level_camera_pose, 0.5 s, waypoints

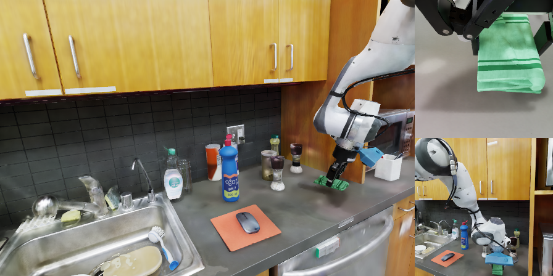R 488 392 773, -18 96 21, 77 0 64, 62. Camera 441, -2 21 98, 100 8 0
R622598443482596521577500564062

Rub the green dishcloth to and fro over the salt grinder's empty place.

R621607446484596521580500560022
